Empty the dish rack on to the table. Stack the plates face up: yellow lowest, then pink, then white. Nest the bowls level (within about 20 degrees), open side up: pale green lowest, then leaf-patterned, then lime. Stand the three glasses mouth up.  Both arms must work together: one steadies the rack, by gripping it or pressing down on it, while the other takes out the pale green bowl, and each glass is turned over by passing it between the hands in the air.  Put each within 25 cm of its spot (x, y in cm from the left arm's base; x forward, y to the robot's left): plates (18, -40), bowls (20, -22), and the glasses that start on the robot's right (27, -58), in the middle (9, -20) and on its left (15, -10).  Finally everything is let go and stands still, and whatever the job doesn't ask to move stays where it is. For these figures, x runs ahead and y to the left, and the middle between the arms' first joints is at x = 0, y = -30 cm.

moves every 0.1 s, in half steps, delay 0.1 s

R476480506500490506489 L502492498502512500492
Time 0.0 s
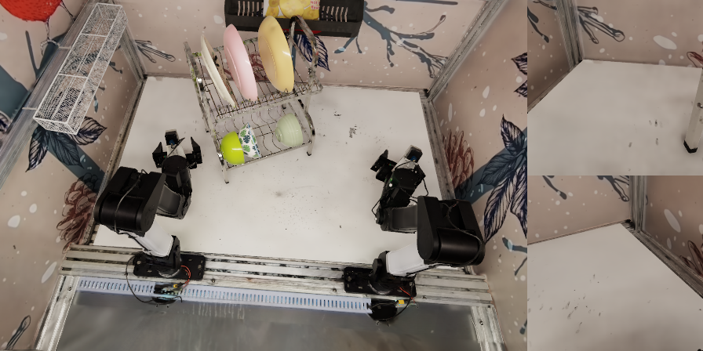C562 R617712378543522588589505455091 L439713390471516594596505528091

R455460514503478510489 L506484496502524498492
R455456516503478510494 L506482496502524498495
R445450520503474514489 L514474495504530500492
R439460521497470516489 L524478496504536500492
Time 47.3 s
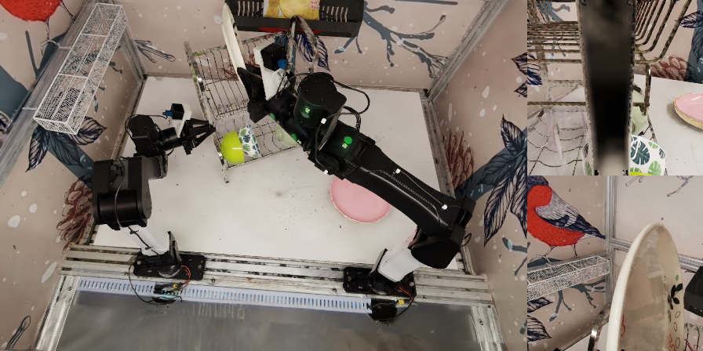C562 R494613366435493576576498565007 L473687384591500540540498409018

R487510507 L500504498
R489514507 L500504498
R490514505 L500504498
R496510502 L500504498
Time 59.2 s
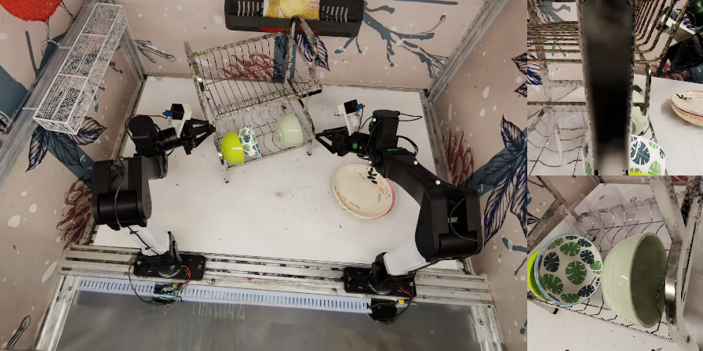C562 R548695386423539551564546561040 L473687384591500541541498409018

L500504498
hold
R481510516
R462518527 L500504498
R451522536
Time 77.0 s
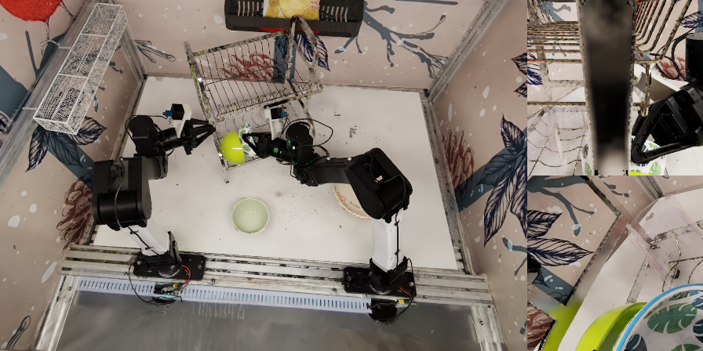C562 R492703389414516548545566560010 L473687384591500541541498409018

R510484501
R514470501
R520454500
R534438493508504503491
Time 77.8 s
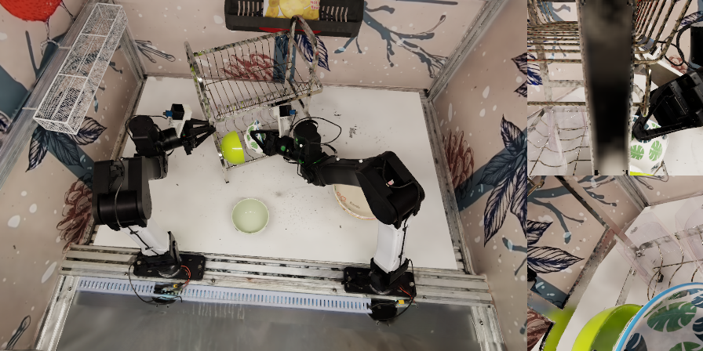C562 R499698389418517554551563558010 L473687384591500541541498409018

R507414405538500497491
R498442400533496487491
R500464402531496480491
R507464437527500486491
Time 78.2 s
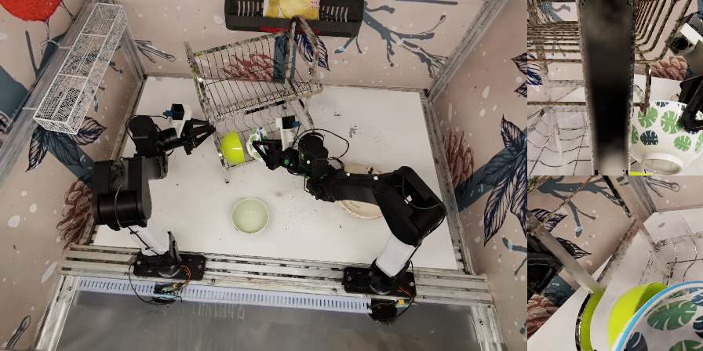C562 R500694373418518555555552566010 L473687384591500541541498409018

R510474443525500484491
R509482441523500482491
R509488429520496474491
R504486427520494472491
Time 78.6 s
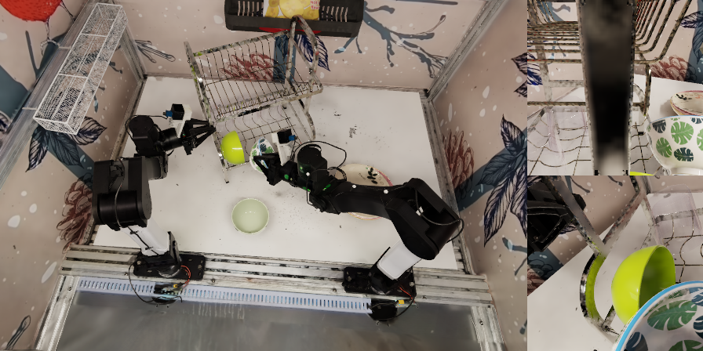C562 R501699363421529554562540568010 L473687384591500541541498409018

R505484437520494468491
R508492445517496465491
R510500449515496461491
R509498455513496457491
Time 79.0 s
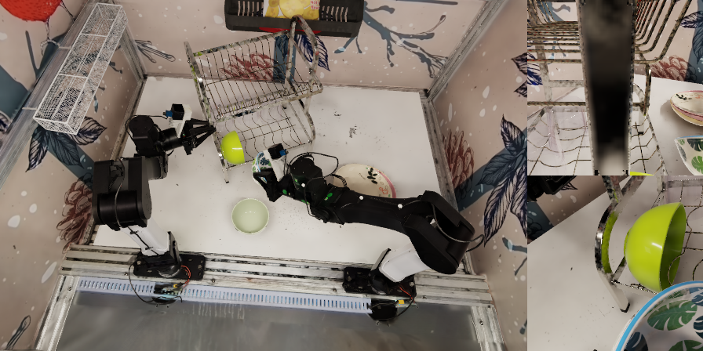C562 R502704352428545552566523571010 L473687384591500541541498409018

R505486459515498459491
R503472464517498463491
R505470459519498464491
R511474459517498467491
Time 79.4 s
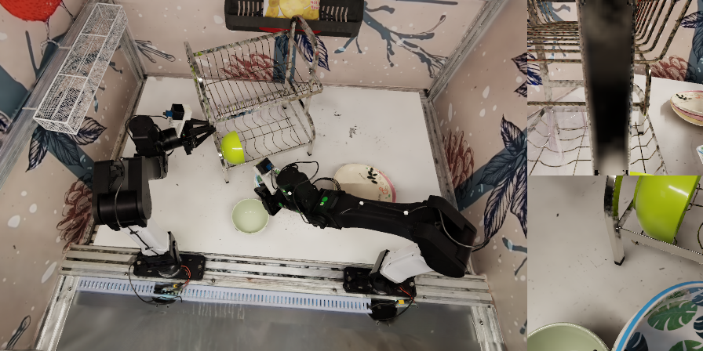C562 R502709344440562551567504574010 L473687384591500541541498409018

R515476455517500467491
R514474453518500469491
R516470449520500470491
R516470449520502472491
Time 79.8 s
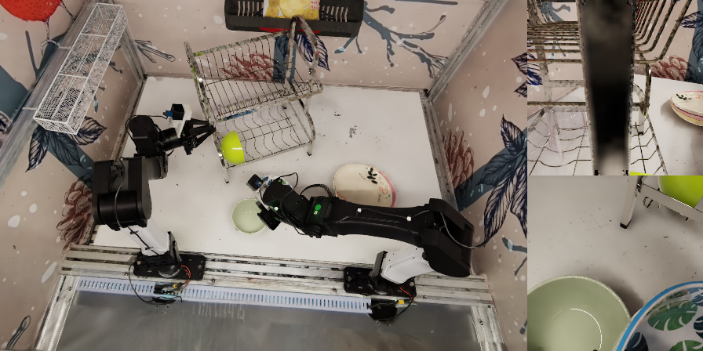C562 R504712335452571551563488577010 L473687384591500541541498409018

R520472452520504474491
R519474460518506479491
R518476471517508483491
R515480487513510491491
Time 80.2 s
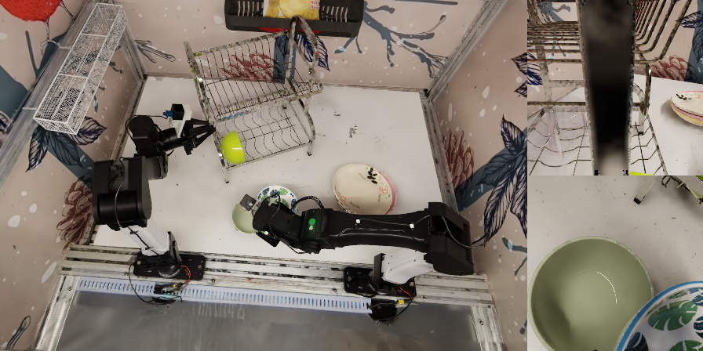C562 R506711324463575554556471578010 L473687384591500541541498409018

R511484493513508493491
R510484493512508495491
R505482492512506495491
R501480490510506497491
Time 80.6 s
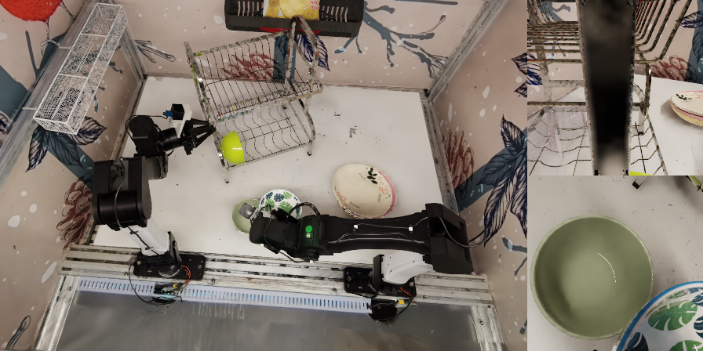C562 R508712321469576557553465577010 L473687384591500541541498409018

R501480492510506499491
R503482492510506499491
R503482492512506497491
R504482498510506499491
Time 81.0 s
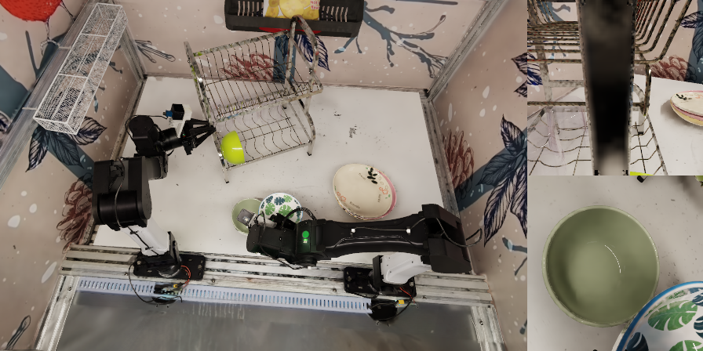C562 R508712318471577558552462576010 L473687384591500541541498409018

R500482504508506503491
R503482508508508505491
R501480508508506505491
R499480508508506505491
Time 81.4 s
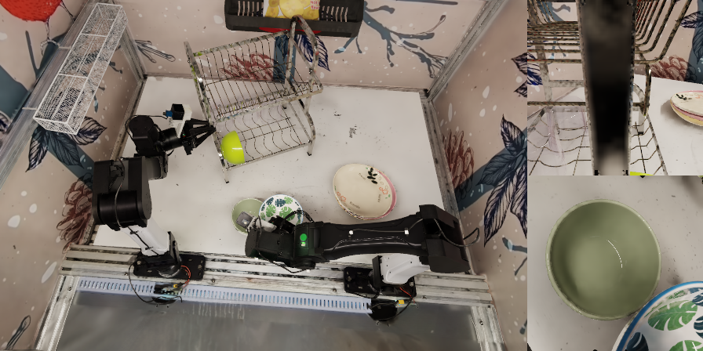C562 R509712317473577558552460576010 L473687384591500541541498409018

R497480508509506507491
R496482506507504508491
R496486504504502506491
R496488502
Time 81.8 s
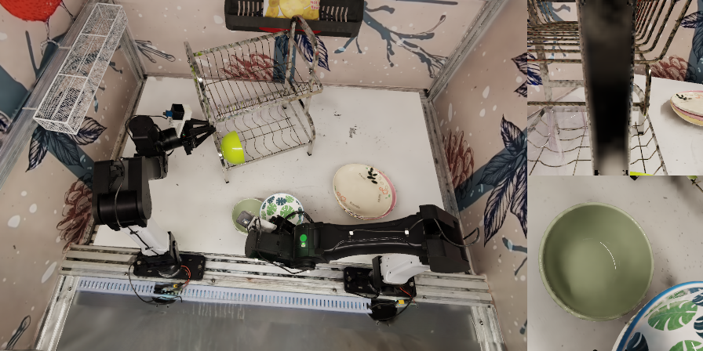C562 R509711318474575561553458574010 L473687384591500541541498409018

R496490502
R496490500
R496492500
R498494500
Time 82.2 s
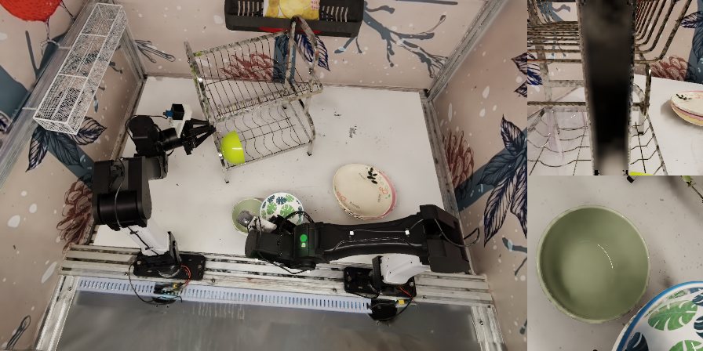C562 R509710319473574562554458573010 L473687384591500541541498409018

hold
hold
hold
hold
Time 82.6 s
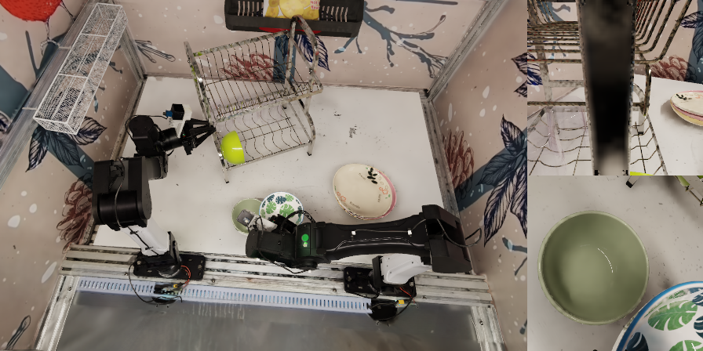C562 R508710319472574562554459573010 L473687384591500541541498409018

R473498508500502500491
R443492516500504504491
R431492521500506504491
R426508524500506502491
R428518528502506500491
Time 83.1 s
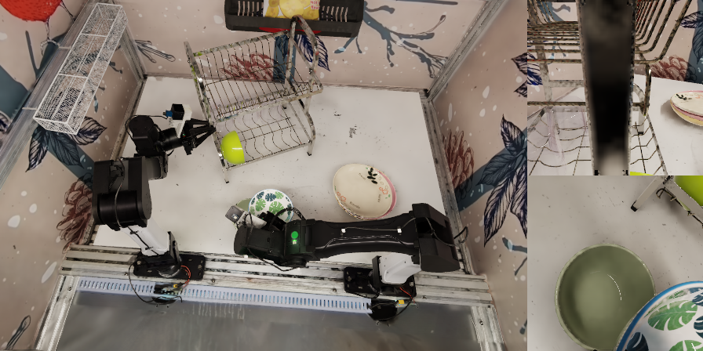C562 R500706320470572562557461573010 L473687384591500541541498409018

R440520525502506500491
R444532522502506502491
R454538522502506502491
R463538519
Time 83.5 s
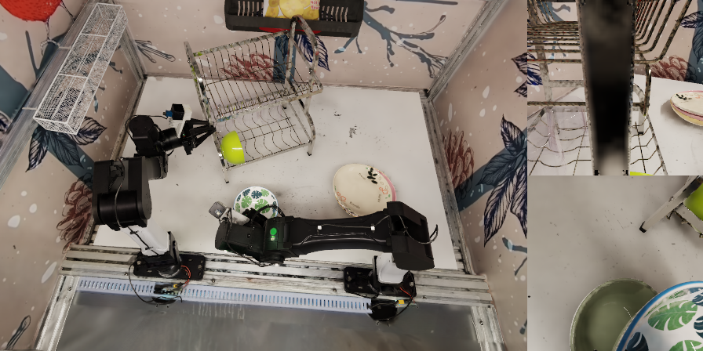C562 R489709323470571563559462571010 L473687384591500541541498409018

R479542516
R491542511
R495544508
R501552508
